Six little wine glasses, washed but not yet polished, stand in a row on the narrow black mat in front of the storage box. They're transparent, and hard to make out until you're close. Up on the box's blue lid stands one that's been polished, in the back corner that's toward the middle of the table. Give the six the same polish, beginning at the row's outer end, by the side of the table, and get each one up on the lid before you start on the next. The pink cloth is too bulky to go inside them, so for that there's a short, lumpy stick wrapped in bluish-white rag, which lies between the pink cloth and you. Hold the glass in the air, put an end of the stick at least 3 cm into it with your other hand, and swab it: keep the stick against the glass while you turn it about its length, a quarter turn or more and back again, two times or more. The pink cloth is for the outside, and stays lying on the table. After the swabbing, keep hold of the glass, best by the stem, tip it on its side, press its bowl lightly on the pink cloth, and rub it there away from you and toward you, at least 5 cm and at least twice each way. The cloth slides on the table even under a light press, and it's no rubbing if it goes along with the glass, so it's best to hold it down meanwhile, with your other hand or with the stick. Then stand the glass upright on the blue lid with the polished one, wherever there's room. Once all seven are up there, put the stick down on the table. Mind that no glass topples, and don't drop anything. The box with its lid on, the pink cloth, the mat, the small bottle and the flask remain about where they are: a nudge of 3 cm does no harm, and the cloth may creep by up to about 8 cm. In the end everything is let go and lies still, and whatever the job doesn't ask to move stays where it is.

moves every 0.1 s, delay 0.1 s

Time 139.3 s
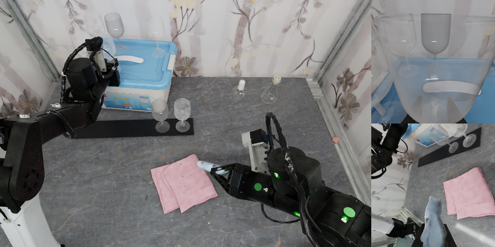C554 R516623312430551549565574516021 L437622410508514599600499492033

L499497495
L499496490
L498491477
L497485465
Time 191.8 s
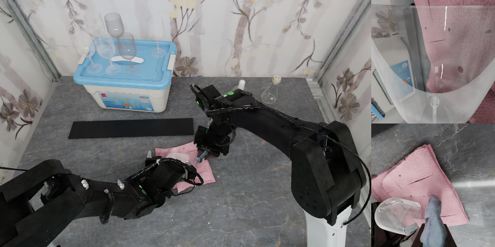C554 R511662341471595491594526477021 L476669342494554584497584446006

R506515483491499495490 L489518456492510511495
R506514483491499495490 L489518445492513513495
R506514483492499495490 L491517442492515513495
R506515484492499495490 L491518452492514513495
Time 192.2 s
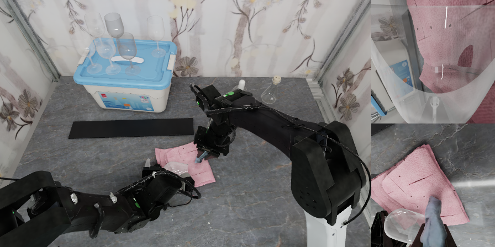C554 R511662341471595490594526477021 L476669333500554584492584447006

R506515484492499495490 L489518462493511512495
R506515484492499495490 L488506476495507508495
R506515484492499495490 L488496484498505504495
R506515485492499495490 L489483490501503499495
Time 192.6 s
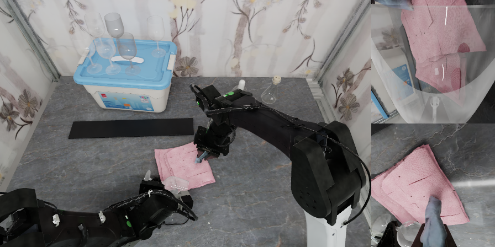C554 R511662341471595490594526477021 L476669322508555583486583446006

R506515485492499495490 L493470495505502494495
R506515485492499495490 L497475498504501495495
R506515485492499495490 L498487498
R506514485492499495490 L497500498500501503495
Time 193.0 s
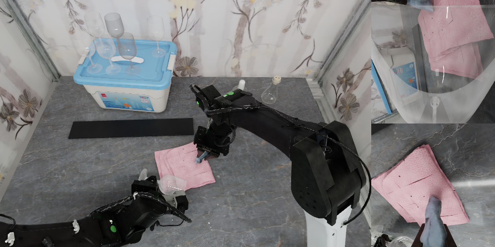C554 R511662341471595490594526477021 L475661322514550585493586450006

R506515484492499495490 L496504498499500505495
R506515485492499495490 L497504498499500504495
R506514485492499495490 L497503498499500504495
R506514485492499495490 L498502499500500503495
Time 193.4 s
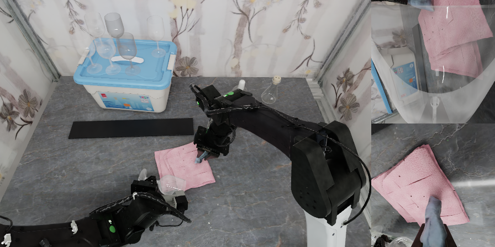C554 R511662341471595490594526477021 L474662321513551585491586449006

R506514485492499495490
R506514485492499495490
R506515485492499495490
R506515485492499495490
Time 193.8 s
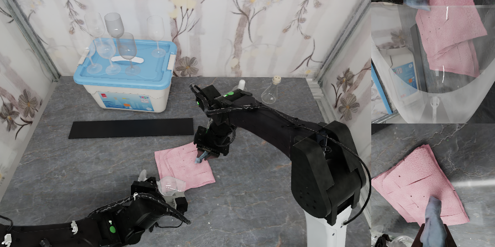C554 R511662341471595490594526477021 L474662321513552584490585449006

R506515485492499495490
R506514485492499495490
R506514485492499495490
R506514485492499495490
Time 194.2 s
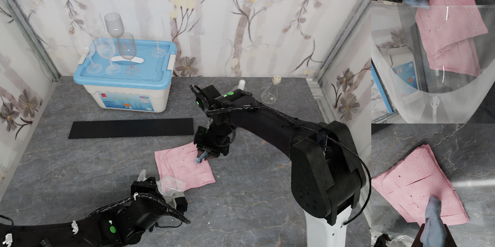C554 R511662341471595490594526477021 L474662321512552585489586449006

R506515485492499495490
R506515485492499495490 L499501508499500501495
R506515485492499495490 L498504515499499503495
R506515485492499495490 L498506522498499504495
